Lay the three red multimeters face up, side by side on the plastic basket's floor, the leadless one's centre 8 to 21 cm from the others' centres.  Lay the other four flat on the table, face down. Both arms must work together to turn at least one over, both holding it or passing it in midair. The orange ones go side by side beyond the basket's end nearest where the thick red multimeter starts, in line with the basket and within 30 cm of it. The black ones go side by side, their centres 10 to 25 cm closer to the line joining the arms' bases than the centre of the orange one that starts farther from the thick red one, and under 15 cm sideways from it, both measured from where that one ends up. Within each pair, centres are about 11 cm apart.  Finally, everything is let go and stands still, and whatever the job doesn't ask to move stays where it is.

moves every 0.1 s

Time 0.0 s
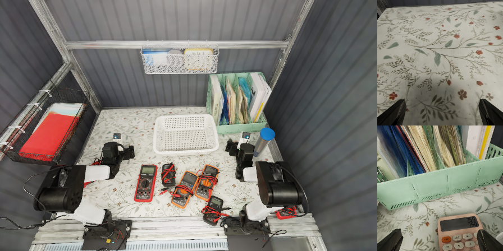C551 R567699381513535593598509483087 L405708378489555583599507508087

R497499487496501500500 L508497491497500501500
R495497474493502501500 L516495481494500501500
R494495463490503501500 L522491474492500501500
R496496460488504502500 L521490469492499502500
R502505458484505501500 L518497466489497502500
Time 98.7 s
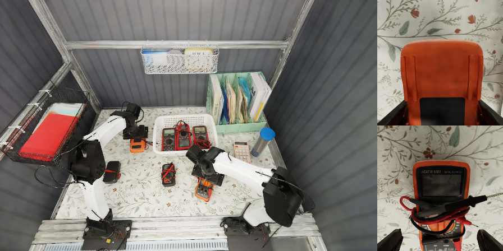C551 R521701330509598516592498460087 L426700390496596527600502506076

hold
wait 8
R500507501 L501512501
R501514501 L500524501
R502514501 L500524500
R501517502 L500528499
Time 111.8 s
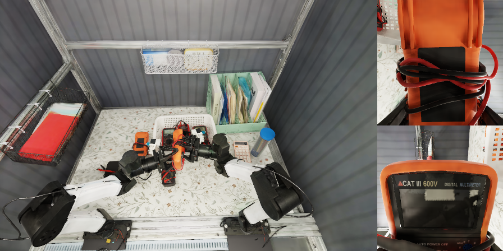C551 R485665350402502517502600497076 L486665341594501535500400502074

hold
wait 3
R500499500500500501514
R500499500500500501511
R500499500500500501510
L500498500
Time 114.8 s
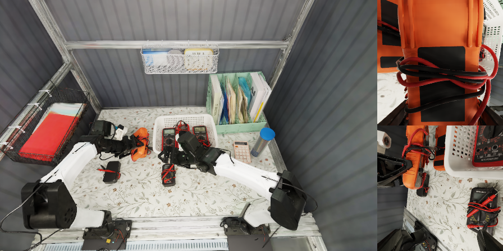C551 R473674340431565531571569514087 L433684361557575534576436512074

R515557482495504459500 L462502520506505523490
R517556482496504459500 L462502522505505523490
R520555482496505458500 L461502523505505523490
R522553481497505458500 L461502524505504524490
R523552481497505458500 L460503524505504524490
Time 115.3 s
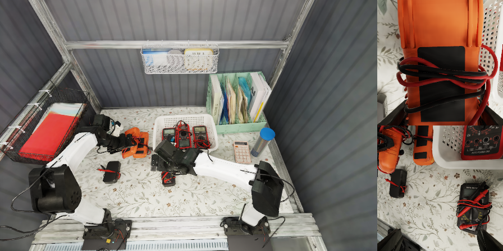C551 R466682337453581536588544515087 L419691368534589531592462510074

R526550482497505458500 L459503524504504524490
R531544485496505464500 L470497519504503517490
R534542485497504465500 L471496519504502516490
R535540486497504466500 L474495517505502515490
R531539486498503467500 L474495519505502514490
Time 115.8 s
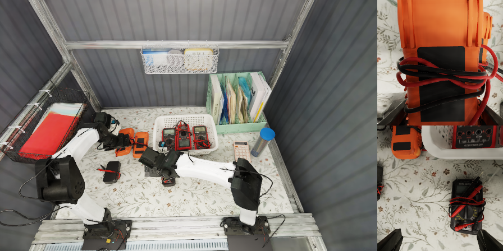C551 R463689335474588539596523513087 L409696372514595528598483508074

R532537486497503470500 L479493518505502511490
R536536488496502474500 L483493518506502508490
R537535491496502477500 L487493517507502506490
R535534493496502479500 L489493516508501505490
R534537492496502479500 L490495516507501504490
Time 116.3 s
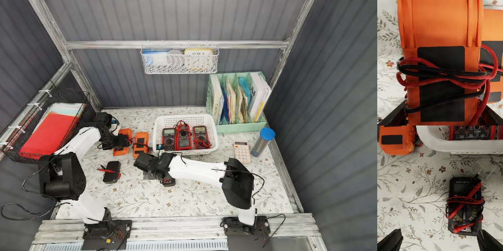C551 R463693334480589540598516512087 L405699374507596528599491507074

R534539492496501479500 L490497514506501504490
R534539492496501479500 L491501511505501503490
R534539492495501480500 L491501510505500503490
R534538492495501480500 L492500509505500503490
R535535491495501480500 L493497509505500502490
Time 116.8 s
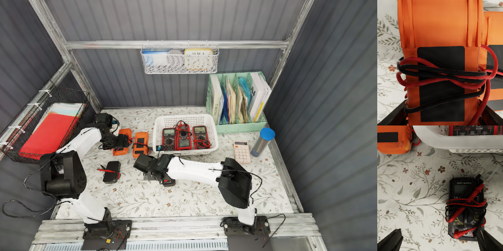C551 R462696334481589541598515511087 L404701375504596529600493507074

R535533490495501480500 L494495509505501502490
R535532490495501480500 L495494508504501501490
R536531491495501480500 L495494508504501501490
R536532491495501480500 L495494507504500501490
R534528491495501481500 L496493507504500501490
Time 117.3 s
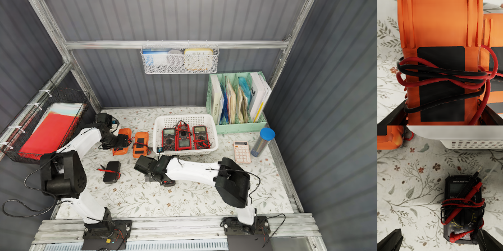C551 R465700334487591540599510511087 L403701376504595530600494506074

R529518491496500484500 L497494506504500500490
R523508493497500489500 L499494504
R518503494498500492500 L500495503
R514501495498500494500 L500496501
R509499496498500496500 L501496501
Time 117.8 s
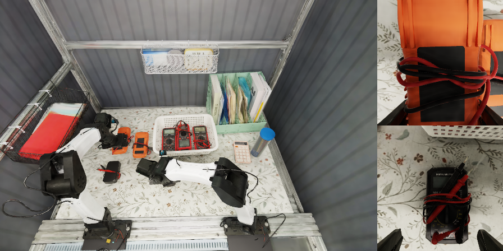C551 R470704332496592538599500511087 L402701377503595532600495506074

R505498498 L501496500
R501497499 L501496500
R498497500 L501496500
R497497500 L501496500
R497497501 L501497500
R497497500 L501497500
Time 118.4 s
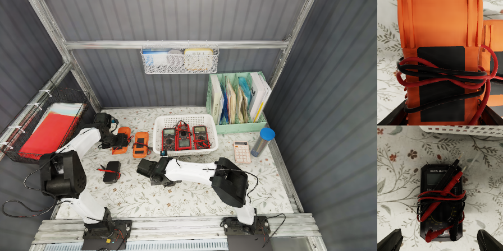C551 R472704332499593537599497511087 L402701377503595532600495506074

R497497500 L501497500
R497497500
R497497501
R497497501
R497497500
R497497500
R497497500
R498497500
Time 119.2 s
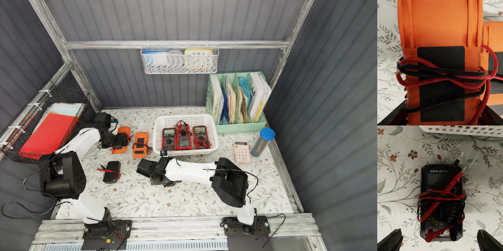C551 R471704332498593537599497511087 L402700377503594533600495506074

R498498500
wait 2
R500505502 L500514500
R501511503500499502500 L500525500
R501512503 L500525500
R503518503 L500527500
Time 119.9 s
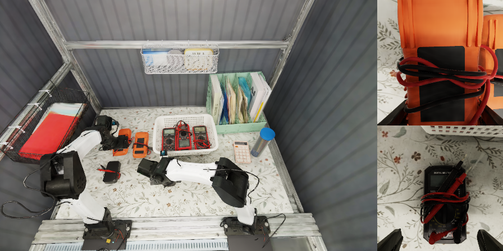C551 R471705332495593537599501510087 L403704376503594533600494506074

R503521503 L499526504
R503520502 L499524504
R504523502500498497500 L500524503
R504524502499498497500 L500523501
R505527502499498496500 L499522501
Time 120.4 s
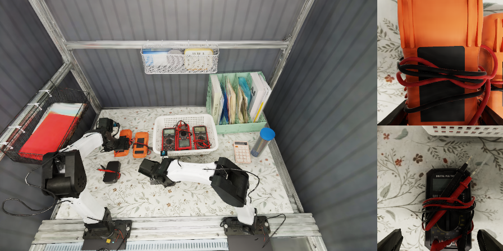C551 R470707334492592539599504511087 L403708377503594535600494506074

R507525501499499495500 L499520500497500500490
R507526500498499495500 L499518500497500500490
R508529499498498494500 L500517499497500500490
R509532499498498494500 L500517498497500500490
R510533499498498493500 L500518498496500500490
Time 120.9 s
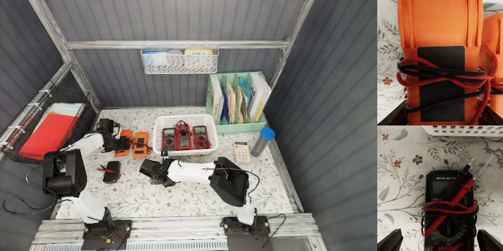C551 R469709334491592539599505511087 L403709378503593536600494506074

R509531499498499494500 L500518497496500500490
R508527499498499494500 L500517498496500500490
R508524499498499494500 L499516498496500500490
R508524499498499494500 L499516498496500500490
R508524499498499494500 L500515498496500500490
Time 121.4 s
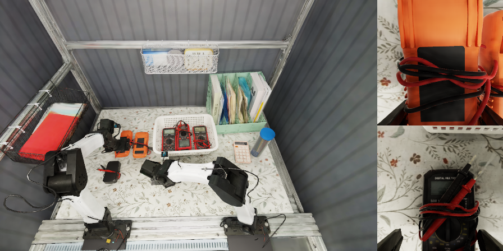C551 R470711335492592539599504511087 L403711378503594534600494506074

R508524499498499494500 L500513498
R508524499498499494500 L499507498
R507521498498499495500 L499502500
R505511498499499496500
hold
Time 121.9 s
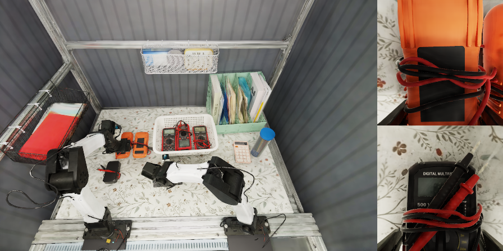C551 R472717334497593537599499511087 L403713377504595532600494506074

R500498500
R500498500
R500498500
R500498500
R500498500
R500498500
R500498500
R500498501
R500498501
R499498501
R499498500
R499498501
R499498501
R499498501
R499498501
R499498501
R499498501500500501460 L500500500500500500514
R499498501500500501460 L500500500500500500513
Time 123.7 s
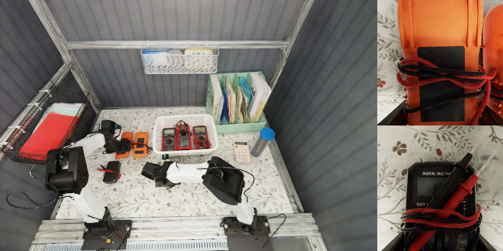C551 R472717334497593537599499512067 L403713378503594533600494506079

R499498501500500501460 L500500500500500500512
R499498500500500501460 L501503494
R499499500500500501460 L502504491496501500500
R499499500500500501460 L502504491496501500500
L502504491496500500500
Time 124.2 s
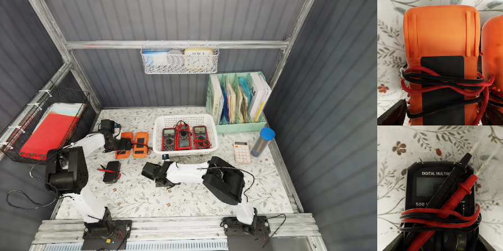C551 R472717334497593537599499512066 L402713379503593535600494506085

L502504491496500500500
R499492499 L502494493
R499486497 L501484495
R501476496500500504490 L503470497500500497500
R501466495499500508490 L506458500502500495500
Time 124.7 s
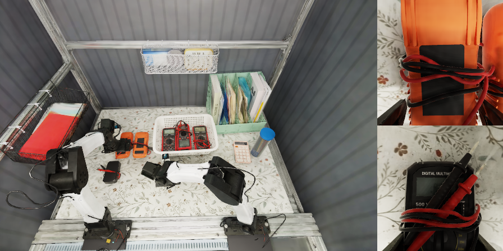C551 R472714334496593537599500512066 L403711377504595530600494506085

R503463496499500514490 L515454498504500487500
R505467495498500517490 L524454494505500480500
R508476496497500518490 L530459491505500475500
R505480497497500520490 L533463490504500473500
R500480498497499522490 L535464491504500471500
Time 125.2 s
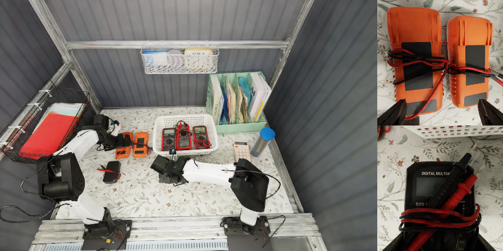C551 R476702333478591536597520510066 L410699375525591533596472505085

R497477499498498523490 L536463491505500470500
R494475500498498524490 L536462491505500470500
R493474501499498525490 L537463490505500469500
R493474500499497525490 L538466488503500469500
R493474500499497526490 L538468488503501469500
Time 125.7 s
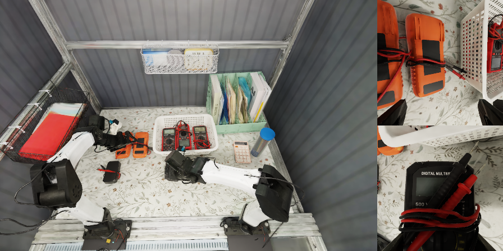C551 R479694333456583534589544508066 L421689372553577535582443504085

R492472501499497526490 L538466490504501469500
R492470501499497527490 L538463491505501469500
R491469502499498527490 L539461492505501469500
R491468501499498527490 L539459492506502469500
R491468502499498528490 L541459492506503469500
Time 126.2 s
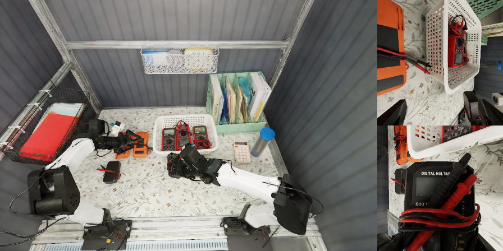C551 R481687334437570533575566505066 L433681368574556537558419505085

R491467502500498528490 L542459491506503469500
R491466502500498528490 L540459493505503471500
R491464503500498529490 L538459494505503473500
R491463503501498529490 L534461496506503476500
R492463504501498529490 L532464495506503478500
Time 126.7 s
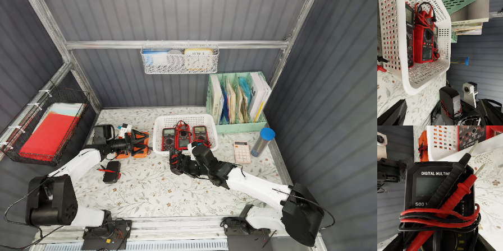C551 R483680335422553533556583500066 L447675365588532536532405506085

R492463505502498529490 L531466496506503480500
R492462507502498530490 L530467496506504481500
R493462508503499530490 L532468496506504482500
R494461509503499530490 L533472495505504483500
R494462509504498529490 L534477495504504484500
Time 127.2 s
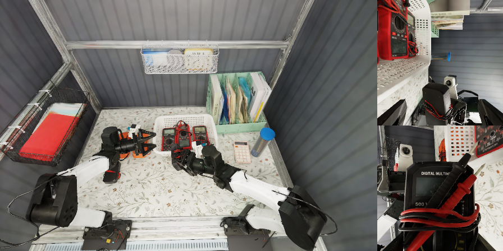C551 R483674339412532536532595495066 L460669363594514532513401505085

R495464508505498526490 L531482496503502486500
R495469506505498523490 L526483497503501488500
R495474501505497517490 L515483499504500491500
R496476501505497515490 L511484498505499493500
R497479501505497513490 L510487496505499495500
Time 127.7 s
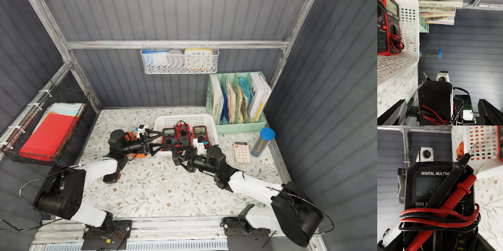C551 R483669342409515538514599494066 L468667362595504530503400505085

R498483501505497512490 L512491493504499497500
R498486500504497510490 L511493494503499498500
R498486499504497510490 L509494495503499498500
R498485499505497510490 L508493495503499498500
R499486499505498509490 L508493494503499498500
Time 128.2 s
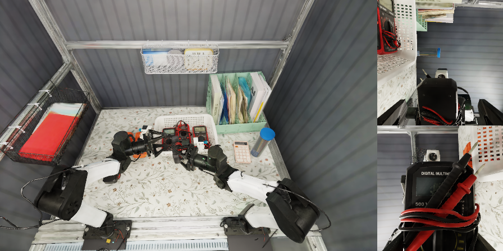C551 R483667344408509539507600494066 L472667360595504530502400505085

R499488499504498508490 L508493494503499498500
R499488498504498507490 L505493495503499498500
R499490498505497506490 L502492496503499497500
R499491497505497505490 L500492497504499497500
R499492497504497505490 L500492496504500497500
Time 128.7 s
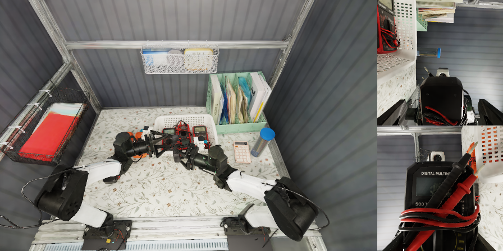C551 R483666345408506539504600494066 L474667360595504530502400506085

R499492496504497504490 L500492497504500498500
R499492496504498504490 L501493496503500498500
R499492498504499504490 L501494497503500498500
R499493499503499503490 L501494497
R499495499 L500494499
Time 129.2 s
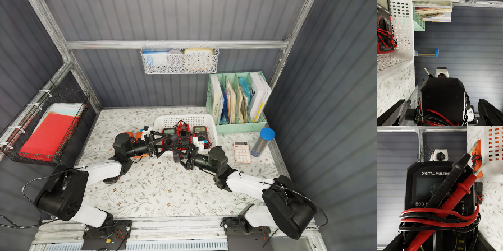C551 R483665344407502537501600497066 L474666359595501530500400503085

R500497499 L500496499
L500497499
hold
hold
hold
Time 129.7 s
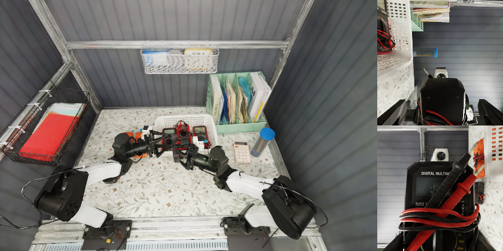C551 R482664344407501537500600498066 L474665359595500531500400502085

hold
L505501498
L511501496
L517500494
L517500494
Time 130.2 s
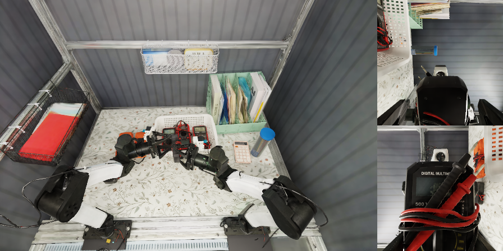C551 R482664344407501537500600498066 L478665357596500529500400502085

L514500496
L511501498
L508501499
L507501499
L507501499
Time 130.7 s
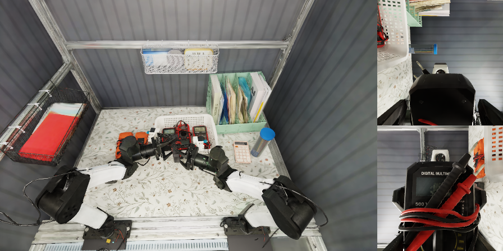C551 R482664344407501537500600498066 L483665355596500529500400502085

L507501499
L507501498
L505501499
L503501501
hold
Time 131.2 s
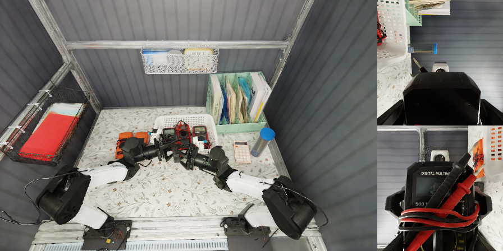C551 R482664343407501537500600498066 L486665354595501530500400502085

hold
hold
L500501501500500500460
L500501501500500500460
L500501501500500500460
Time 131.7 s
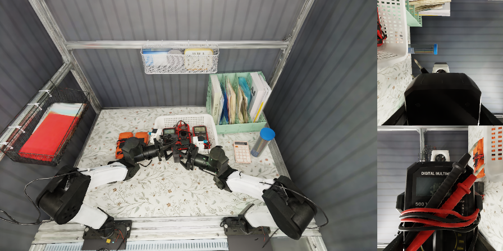C551 R482664343407501537500600498066 L485665354595501530500400502066

L500500501500500500460
L500500501500500500460
L500500501500500500460
hold
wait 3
R500500500500500500521
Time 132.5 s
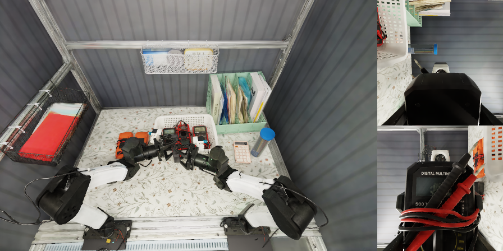C551 R482664343407501537500600498067 L485665354595501530500400502066

R500500500500500500521
R500500501500500500519
hold
R499502501
R499502501
R499502501
R507502500 L489499500
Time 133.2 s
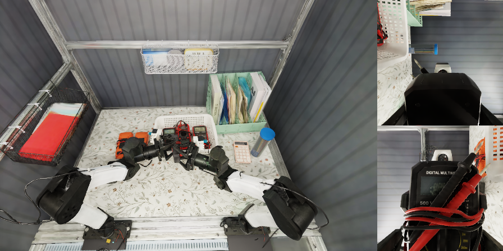C551 R483664343407500537500600498086 L485665354595501530500400502066

R514502499 L477499500
R521502497 L469502497500500505490
R522503493 L466504493500501509490
R522505491 L472503487501503513490
R521508491497498498500 L476508486500504516490
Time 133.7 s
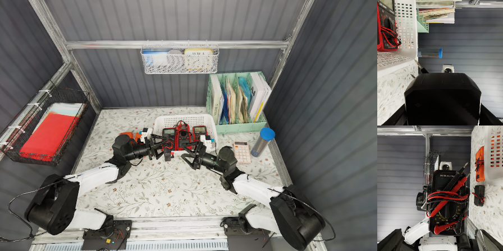C551 R491662344408498539498600501086 L474666355594509534508400503066

R521510491496497498500 L479514487498504518490
R520509491496497498500 L480514489498504518490
R520510491496497498500 L478513489499504519490
R519510490496497498500 L477512488499505519490
R519510490495497498500 L476512486499505520490
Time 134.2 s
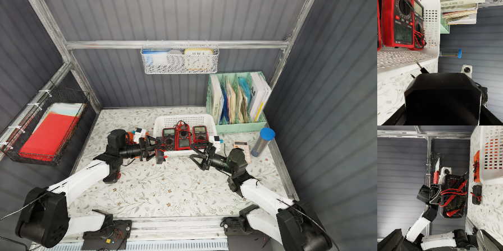C551 R501661343408497540498600503086 L465671355589531533530405507066

R519511490495497498500 L474513485498505521490
R512511492495496498500 L471516484498505524490
R505512493494496498500 L468518484497504526490
R499512494494496498500 L466520484497504527490
R498510495495497499500 L466523483496504528490
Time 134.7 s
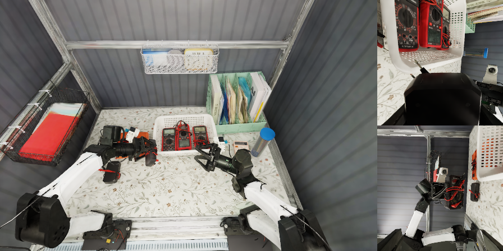C551 R505661341408498538499600502086 L454675354577555531556417507066

R499509497495499499500 L465526484495504529490
R500509498495499499500 L465527485494504529490
R500508498496499499500 L465527486493504529490
R500505498 L464526487493504529490
R500503499 L464526488493504529490
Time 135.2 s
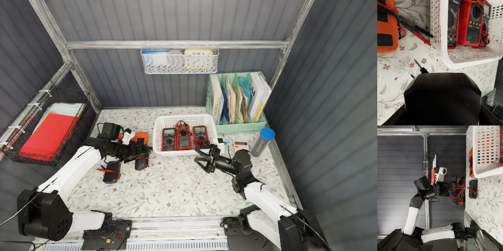C551 R505664340407500537499600498086 L442683352554579527581442509066

L464526489493504529490
L464526489494504529490
L464525490494504530490
L465525491494503530490
L465526493493503530490
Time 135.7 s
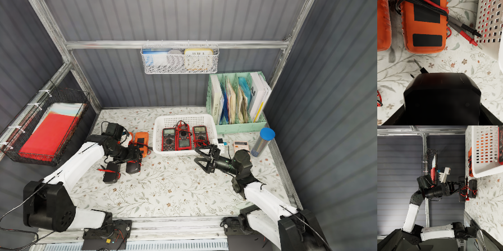C551 R505664340407500537500600498086 L429693351524595522596473509066

L467529493493504529490
L467532494493503528490
L474534493495503521490
L482535492496502514490
L488532490496502509490
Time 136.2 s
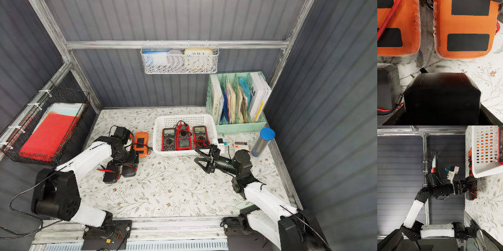C551 R505664340407500537500600498086 L421705351501599517600497508066

L493521493498502506490
L495517495498502504490
L496515494498502503490
L497517491497502503490
L497517489496502503490
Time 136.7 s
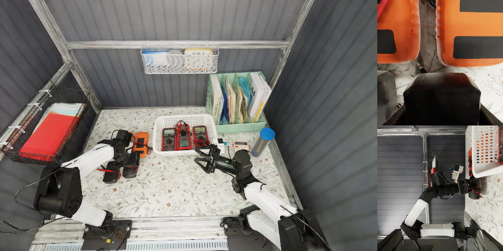C551 R505664340407500537500600498086 L421711352500598518600499508066

L496515489496502503490
L497515490496502503490
L497513490496502503490
L496513489496502503490
L496512488496502503490
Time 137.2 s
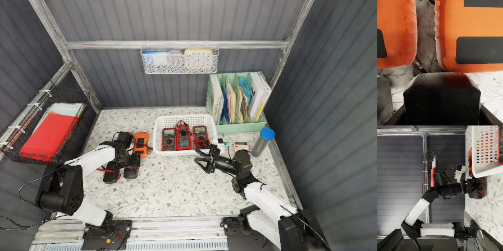C551 R505664340407500537500600498086 L421714353499598519600499508066

L496510488495501503490
L496509488495501503490
L496507488495501503490
L497506488496501503490
L497506488495501503490
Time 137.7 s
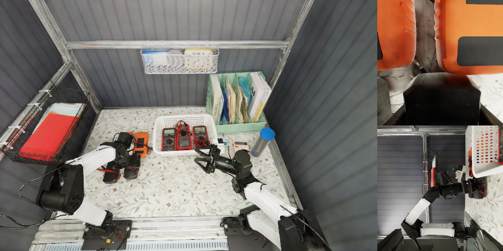C551 R505664340407500537500600498086 L421715353499598519600499508066

L496506488495501502490
L497505488495501502490
L497504489496501502490
L498503492497501501490
L499501495
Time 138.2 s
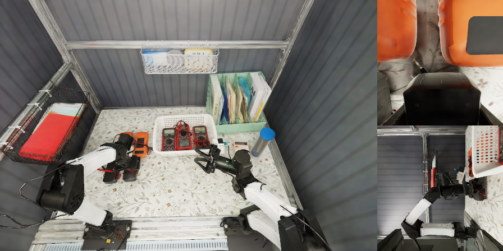C551 R505664340407500537500600498086 L420716350497599515600502507066

hold
hold
hold
hold
L500499501500500500521
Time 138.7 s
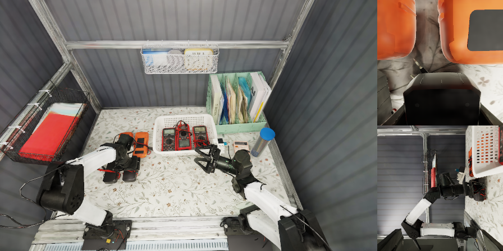C551 R505664340407500537499600498086 L420716349497599515600502506067

L500499501500500500521
L500499501500500500519
hold
hold
hold
L501489502
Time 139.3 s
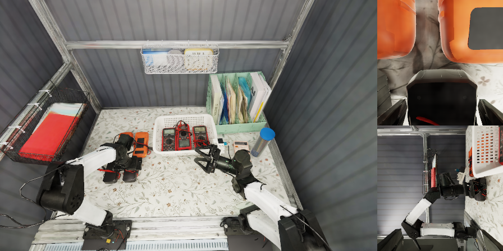C551 R505664340407500537499600498086 L420716349497599514600502506085

L501479502
L500466502503500500500
L499456502505500500500
L495451498508500500500
L491452496511500500500
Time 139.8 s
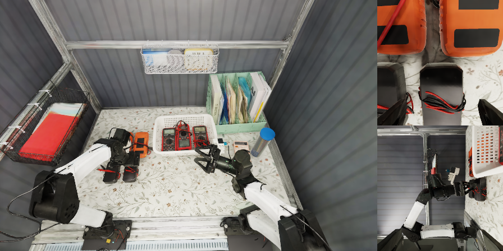C551 R505664340407500537499600498086 L420703350498598520600501506085

L487454493513501500500
L485455494514501501500
L484457495515501501500
L484458496515501501500
L484457497517501501500
